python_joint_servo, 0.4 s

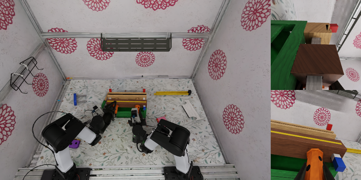R joints 56 111 32 78 58 -10, 328 -65 138, 100 -3 0, -3 -98 20, 26. L joints -35 108 26 81 -12 -91, 373 80 144, 92 -40 -1, 1 0 100, 44. Camera -117 -51 881, 64 0 -77, -1 -100 -1
right.servo_j([0.983, 1.944, 0.552, 1.359, 1.015, -0.175])
right.gripper.move(0.026)
left.servo_j([-0.616, 1.880, 0.453, 1.409, -0.217, -1.588])
left.gripper.move(0.044)

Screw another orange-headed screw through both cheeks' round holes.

right.servo_j([0.960, 1.955, 0.567, 1.367, 0.989, 0.883])
right.gripper.move(0.019)
left.servo_j([-0.616, 1.880, 0.453, 1.410, -0.217, -1.590])
left.gripper.move(0.040)
